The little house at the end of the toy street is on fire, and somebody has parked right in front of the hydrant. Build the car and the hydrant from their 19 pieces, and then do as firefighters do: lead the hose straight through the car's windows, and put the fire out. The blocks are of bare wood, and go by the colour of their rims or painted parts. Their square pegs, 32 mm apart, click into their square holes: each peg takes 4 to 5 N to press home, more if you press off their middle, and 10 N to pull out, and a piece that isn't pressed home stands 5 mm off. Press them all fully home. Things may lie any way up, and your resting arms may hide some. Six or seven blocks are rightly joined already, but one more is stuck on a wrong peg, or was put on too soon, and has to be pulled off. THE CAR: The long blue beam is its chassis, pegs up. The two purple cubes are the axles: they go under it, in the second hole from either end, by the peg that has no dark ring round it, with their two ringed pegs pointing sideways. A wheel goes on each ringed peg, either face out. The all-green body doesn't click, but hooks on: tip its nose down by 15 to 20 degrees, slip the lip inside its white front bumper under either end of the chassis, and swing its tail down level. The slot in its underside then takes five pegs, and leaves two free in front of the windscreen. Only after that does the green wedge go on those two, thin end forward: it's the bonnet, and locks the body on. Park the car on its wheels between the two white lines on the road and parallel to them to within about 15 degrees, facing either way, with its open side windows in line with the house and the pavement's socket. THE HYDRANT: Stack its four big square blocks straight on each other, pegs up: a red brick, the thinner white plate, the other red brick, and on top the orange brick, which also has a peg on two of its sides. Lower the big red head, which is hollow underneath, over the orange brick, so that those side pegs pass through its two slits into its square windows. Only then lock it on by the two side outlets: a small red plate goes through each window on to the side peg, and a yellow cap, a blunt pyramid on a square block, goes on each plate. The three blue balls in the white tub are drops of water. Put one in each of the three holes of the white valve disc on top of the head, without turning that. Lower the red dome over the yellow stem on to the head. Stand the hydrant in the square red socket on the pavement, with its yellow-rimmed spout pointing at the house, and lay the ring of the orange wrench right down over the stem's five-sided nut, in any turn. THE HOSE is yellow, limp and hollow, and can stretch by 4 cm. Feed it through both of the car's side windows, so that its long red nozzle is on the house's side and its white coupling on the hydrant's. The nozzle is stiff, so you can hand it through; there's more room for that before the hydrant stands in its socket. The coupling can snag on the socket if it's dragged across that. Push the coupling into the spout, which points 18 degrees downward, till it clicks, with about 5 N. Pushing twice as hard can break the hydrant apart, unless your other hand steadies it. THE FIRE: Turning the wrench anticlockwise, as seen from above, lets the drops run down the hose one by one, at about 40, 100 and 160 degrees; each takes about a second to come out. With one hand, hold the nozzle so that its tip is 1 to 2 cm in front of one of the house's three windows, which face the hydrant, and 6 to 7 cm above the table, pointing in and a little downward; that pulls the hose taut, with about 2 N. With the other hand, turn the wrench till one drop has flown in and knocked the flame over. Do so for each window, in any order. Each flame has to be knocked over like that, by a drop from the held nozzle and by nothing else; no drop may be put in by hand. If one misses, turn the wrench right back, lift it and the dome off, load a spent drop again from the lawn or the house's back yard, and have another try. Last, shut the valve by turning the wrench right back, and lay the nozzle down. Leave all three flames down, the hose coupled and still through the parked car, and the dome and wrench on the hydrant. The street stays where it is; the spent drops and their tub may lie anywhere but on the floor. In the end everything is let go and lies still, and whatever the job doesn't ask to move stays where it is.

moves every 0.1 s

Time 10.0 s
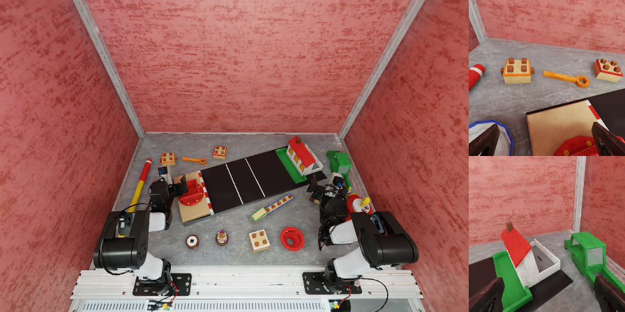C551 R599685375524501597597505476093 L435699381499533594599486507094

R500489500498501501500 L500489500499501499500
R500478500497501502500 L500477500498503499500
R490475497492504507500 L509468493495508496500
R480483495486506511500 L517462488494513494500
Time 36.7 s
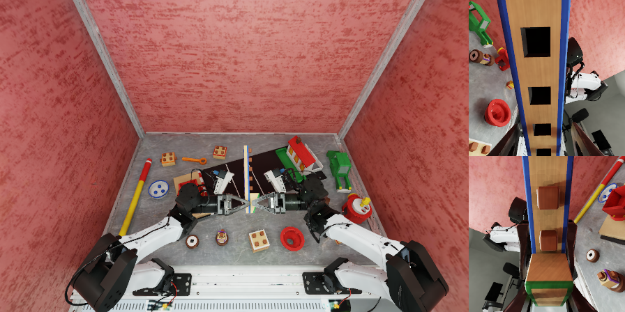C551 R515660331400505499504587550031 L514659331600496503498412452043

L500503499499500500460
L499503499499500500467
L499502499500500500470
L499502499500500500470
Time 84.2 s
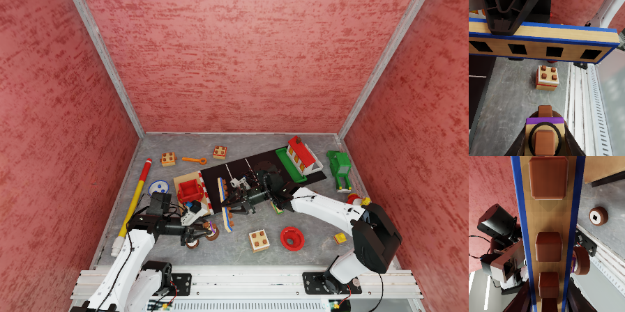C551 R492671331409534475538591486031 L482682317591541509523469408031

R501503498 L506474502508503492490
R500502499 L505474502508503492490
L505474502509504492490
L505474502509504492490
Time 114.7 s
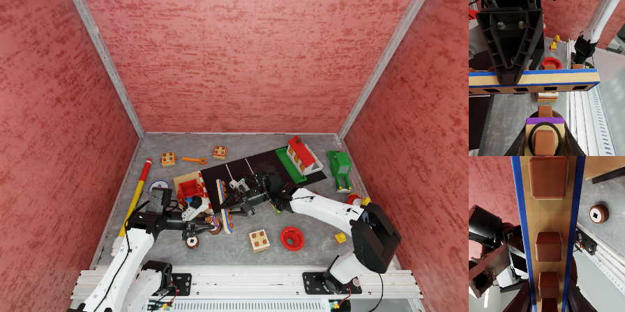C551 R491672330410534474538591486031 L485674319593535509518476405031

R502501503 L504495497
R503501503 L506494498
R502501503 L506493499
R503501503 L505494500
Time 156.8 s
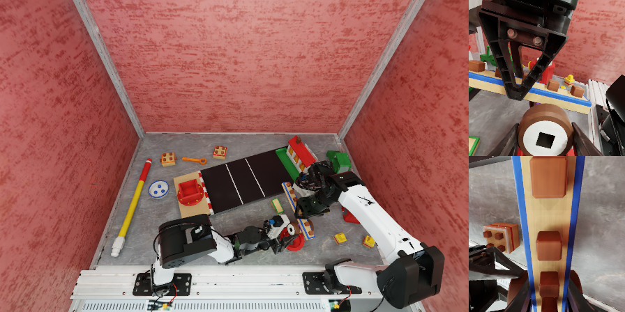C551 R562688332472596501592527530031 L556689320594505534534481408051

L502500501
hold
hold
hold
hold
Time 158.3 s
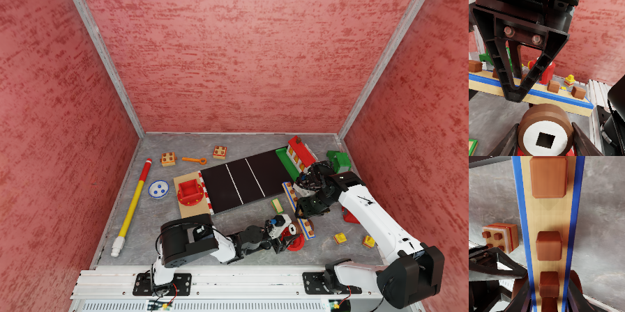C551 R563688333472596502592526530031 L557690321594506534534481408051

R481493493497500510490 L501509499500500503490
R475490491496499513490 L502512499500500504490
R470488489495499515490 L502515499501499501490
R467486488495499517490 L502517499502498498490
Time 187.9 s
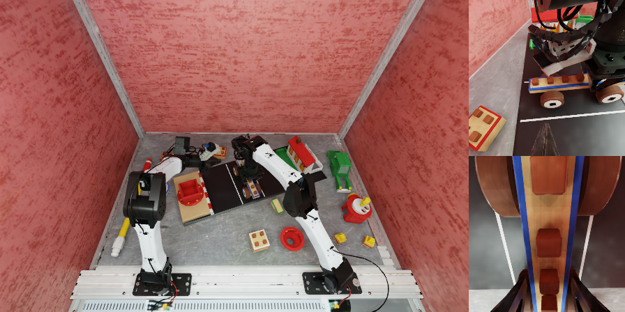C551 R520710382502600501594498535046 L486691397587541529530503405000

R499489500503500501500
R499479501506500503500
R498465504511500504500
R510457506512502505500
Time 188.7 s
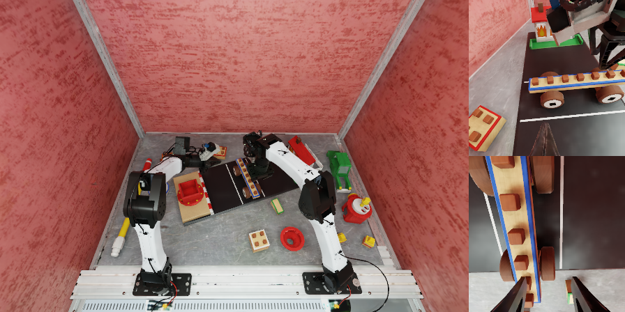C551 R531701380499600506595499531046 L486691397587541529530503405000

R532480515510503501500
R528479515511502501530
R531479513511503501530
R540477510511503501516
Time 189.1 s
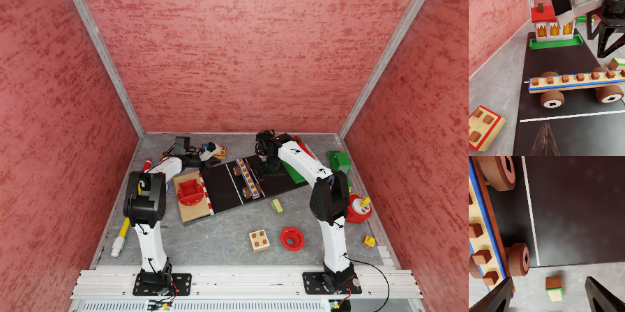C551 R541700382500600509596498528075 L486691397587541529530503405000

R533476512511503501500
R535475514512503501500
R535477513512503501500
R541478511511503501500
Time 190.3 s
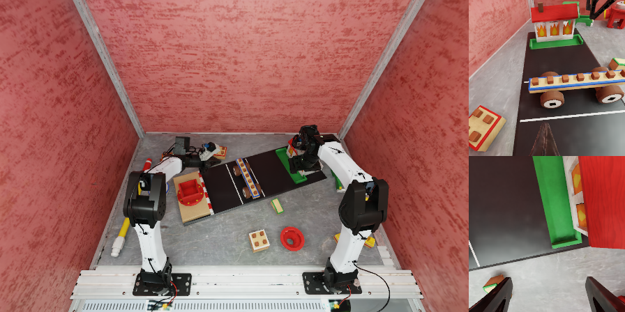C551 R575693387500597523599496515075 L486691397587541529530503405000

R532482509510502501500
R532482510510502501500
R532483510510501501500
R538485510511502501500
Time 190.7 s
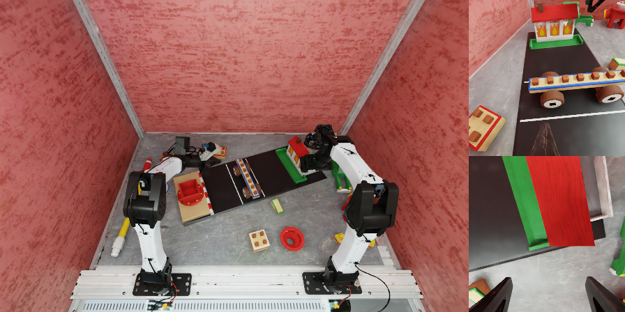C551 R588692389501596528599496510075 L486691397587541529530503405000

R531485508510502501500
R532484510511502501500
R532483511511501501500
R538484511511501501500
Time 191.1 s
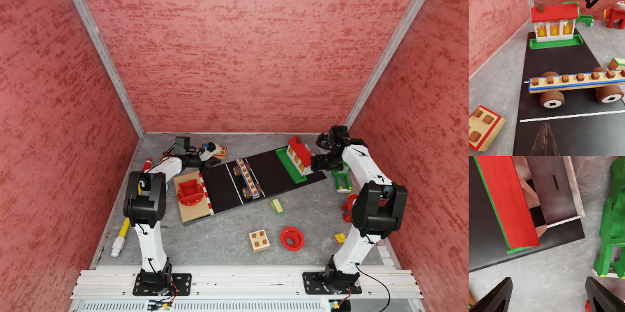C551 R600692390501595532600497506075 L486691397587541529530503405000

R531484510510501500500
R532485510510502500500
R532486510510501500500
R534487511510501500500
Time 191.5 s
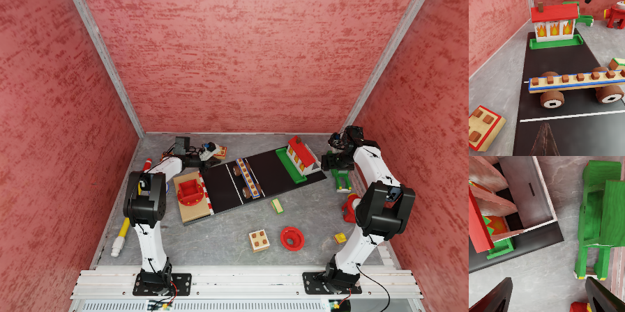C551 R611691391502593536600497502075 L486691397587541529530503405000

R540488511510502500500
R539489512510502500500
R532490514509501500500
R527491515508501500500
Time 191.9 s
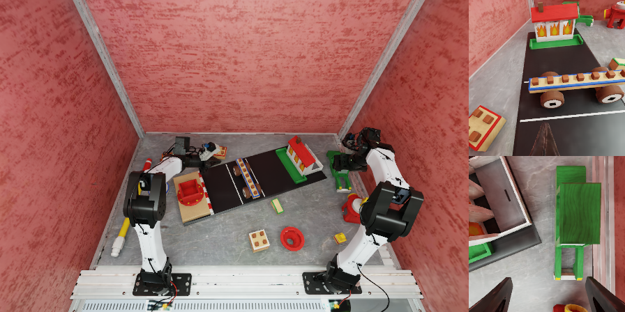C551 R623690391503591541600498497075 L486691397587541529530503405000

R522491516508500500500
R520490515508500500500
R518490514508500499500
R515490514507500499500
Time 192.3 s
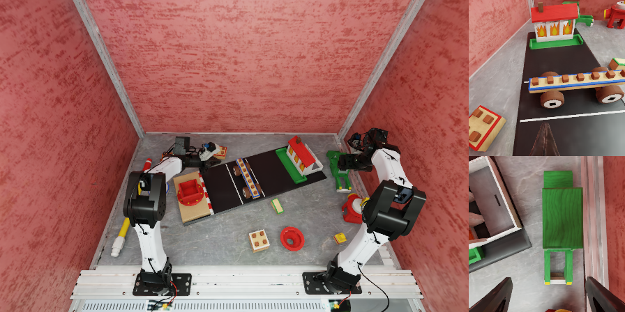C551 R629690392503590543600498496075 L486691397587541529530503405000

R511492515506500499500
R510494516506500499500
R510496515506500500500
R511497515506500500500
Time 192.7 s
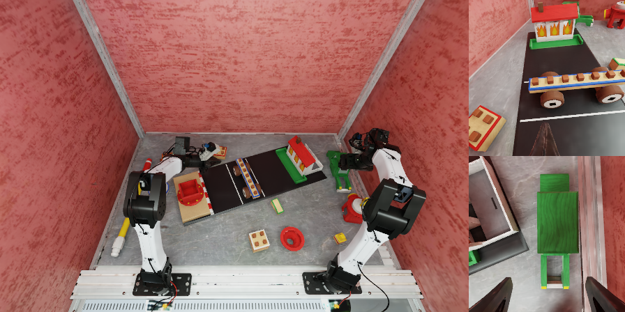C551 R630691394503590544600498496075 L486691397587541529530503405000

R511497514506500499500
R509495514506500499500
R507492513505500499500
R505492511505500499500
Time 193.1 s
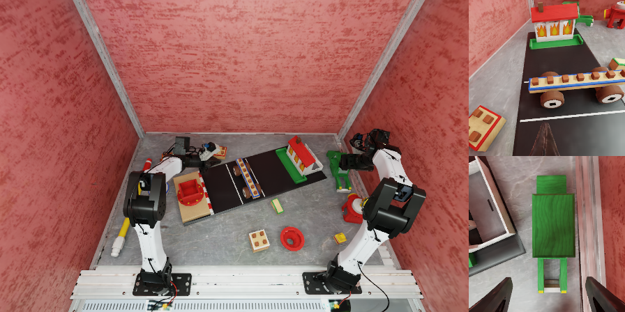C551 R632692395503590544600498496075 L486691397587541529530503405000

R505492511505500499500
R505492510505500499500
R505492509504500499500
R505492509504500500500
R505492509504500500500
R504492509504500500500
R504492509504500499500
R504492509504500499500
R504492508504500499500
R504492508504500499500
R504493508504500500500
R504492508504500499500
R504493508504500499500
R504492508504500499500
R504492508504500499500
R504492508504500499500
R504493508504500500500
R504493508504500500500
R504493508504500499500
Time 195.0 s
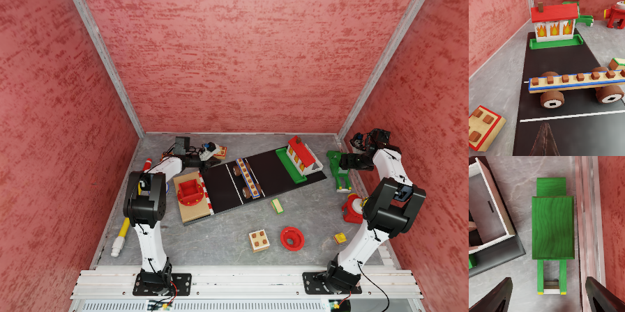C551 R632692395503589545600499496076 L486691397587541529530503405000

R504493508504500499500
R504493508504500499500
R504493508503500499500
R504493507503500499500
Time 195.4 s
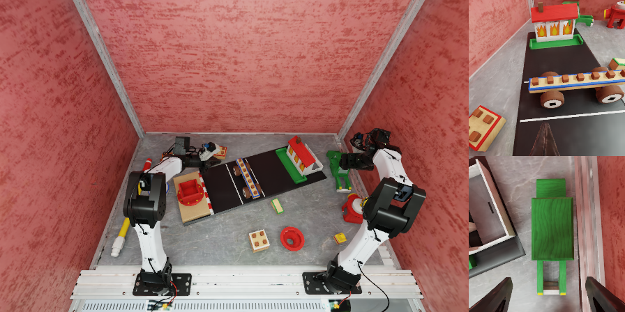C551 R632692396503589546600498496076 L486691397587541529530503405000

R505498511504501499500
R505504513503501500500
R506511517504501500500
R506516519503501500500
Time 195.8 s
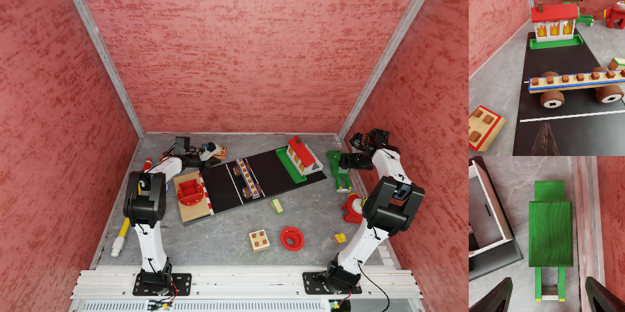C551 R633694397503589546600498496076 L486691397587541529530503405000

R505510517504501500500
R503509516504501500500
R503507515504501500500
R502508514503501500500
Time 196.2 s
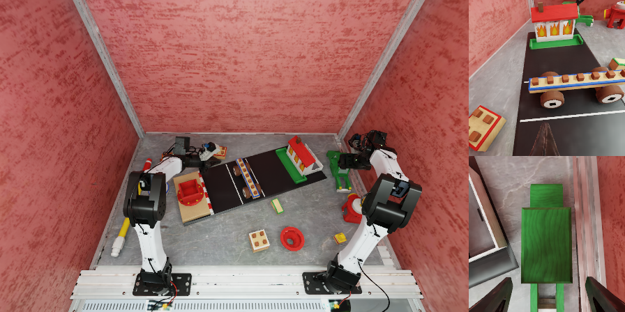C551 R634698401504588547600498496076 L486691397587541529530503405000

R502509512
R501508511
R501506511
R501504511503501500500
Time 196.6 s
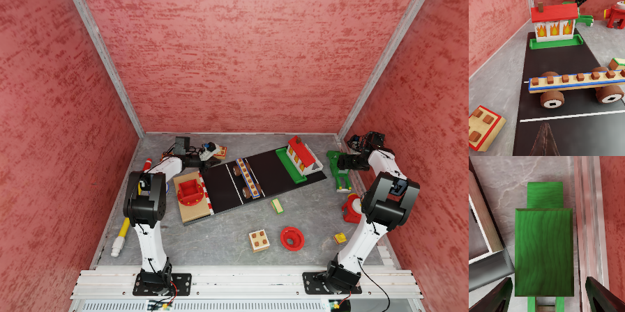C551 R635701402504588547600498496076 L486691397587541529530503405000

R500504511503501500500
R500506511
R499505510
R499504508
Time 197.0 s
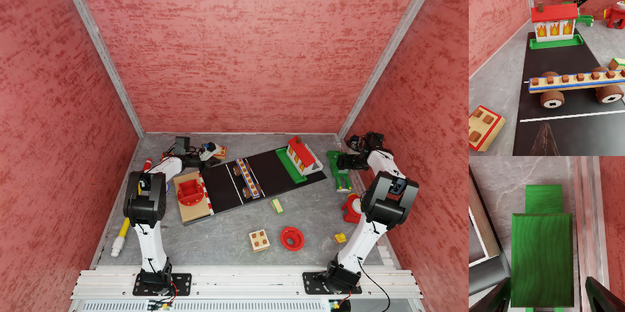C551 R635702403504588548600497496076 L486691397587541529530503405000

R498502507
R499501506
R498501506
R499501506
R499501505
R499501505
R498501505
R498501505
R499501505
R498501505
R498501505
R498501505
R498501505
R499501505
R499501505
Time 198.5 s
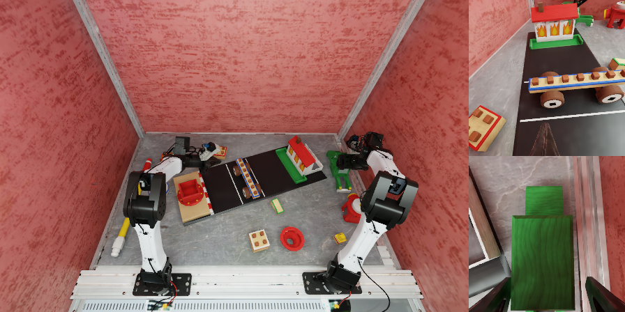C551 R635702404504587548600497496076 L486691397587541529530503405000

R499501505
R499502504
R499501504
R499501504
R499501504
R499501504
R499501504
R499501504
R499501503
R500500502
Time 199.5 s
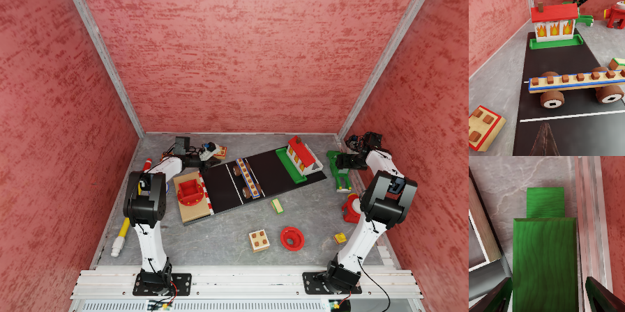C551 R634703405504587549600498495076 L486691397587541529530503405000

hold
R500499502
R500500502
hold
R501499501
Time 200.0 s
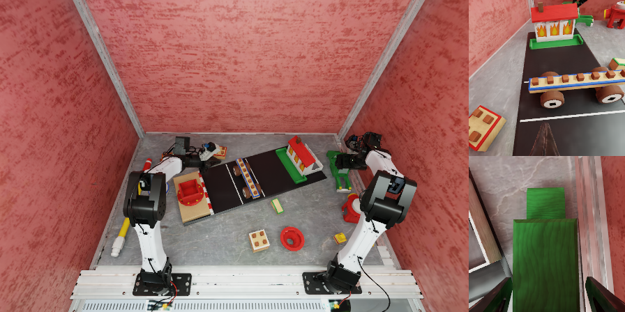C551 R634703405504587549600498495076 L486691397587541529530503405000

R501498500
R501497500
R501497500
R501497500
R501497500
R501497500
R501497500
R501497500
R501497500
R501498500
R501498500
R501497500
R501498500
R501497500
R501498500
R500498500
R500498500
R500498500
R501497500
R501498500
R501498500
R500498500
R500498500
R500498500
R501498500
R501498500
R500498500
R500498501500500500460
R500498500500500500460
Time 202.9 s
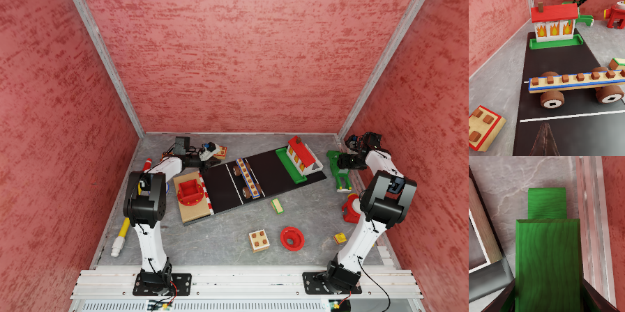C551 R634703405503587549600499495056 L486691397587541529530503405000

R501498500500500500460
R501498500500500499460
R501498500500500499460
R501498500500500499460
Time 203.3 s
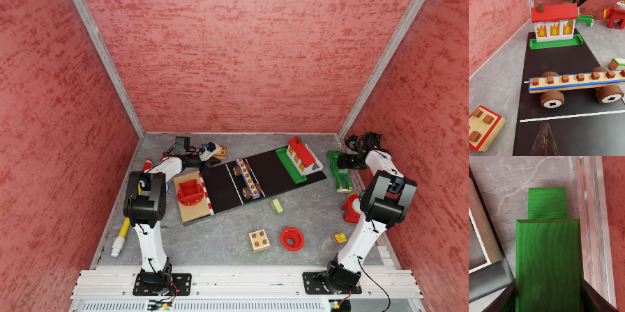C551 R634703405503587549600499495056 L486691397587541529530503405000

R502498500
R502498500
R502498500
R501498500
R501498500
R501498500
R502498500
R502498500
R501498500
R501498500
R501498500
R502498500
R501498500
R501498500
R501498500
R502498500
R501498500
R501498500
R501498500
R501498500
R501498500
R501498500
R501498500
R501498500
hold
R500485500 L503503496505503502500
R500472500 L506506492510506505500
R500458500502499500490 L509509489514508507500
R499449501504497500490 L510511487516509508500
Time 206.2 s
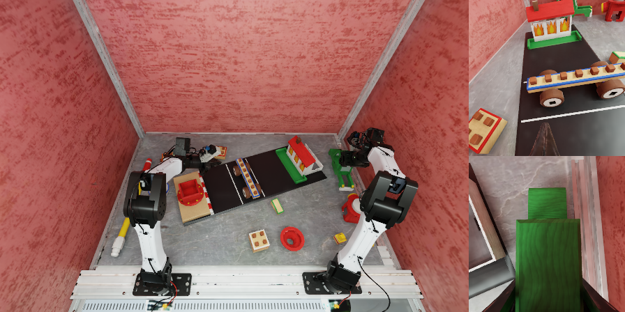C551 R635699405504588547600498495056 L486692396587541528527510404000

R498451500505496501490 L510510488517509508500
R495449499505495501490 L509506490518508508500
R495446498506495502490 L508504491518508508500
R494442498506494502490 L508503491519508508500
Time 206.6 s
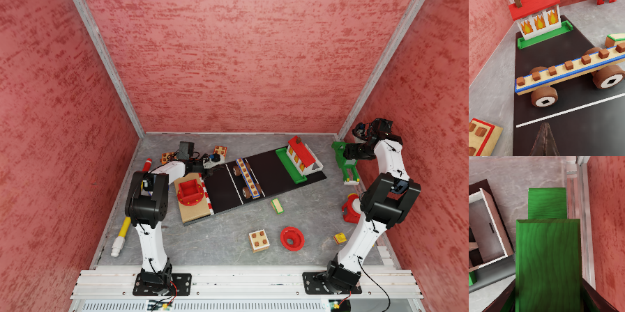C551 R635684406504587550600497497056 L489697392586544525516525404000

R494454498506495502490 L507498493515506506500
R490458496505495502490 L507498492515506506500
R485463494503495503490 L507497492517506506500
R482454494504494503490 L508498490518507507500
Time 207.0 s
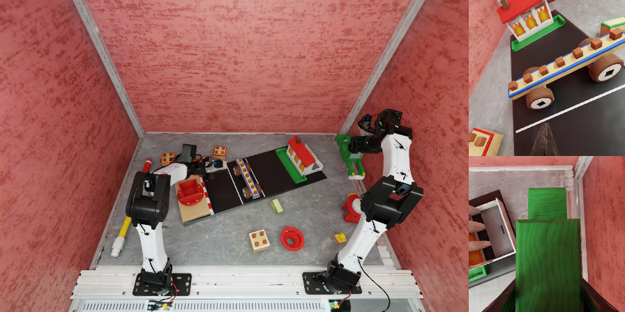C551 R634671404503585552600497499056 L491700390586546525507536407000

R472454495506493503490 L509498489519508507500
R463465493506493503490 L508498490520508508500
R454477490503493504490 L508498491520508508500
R447479488505493504490 L508498491520508508500
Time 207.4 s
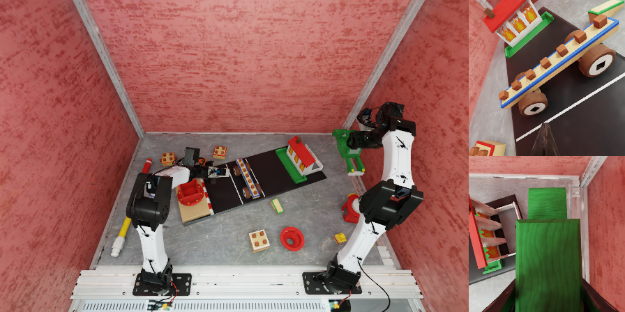C551 R628664403501585553600497503056 L493702387585547524498548412000

R447478489507494503490 L508498491520508507500
R449481489509496503490 L508499490519508507500
R467481498510498502490 L505497493515506506500
R469483501511499501490 L506496493515506506500
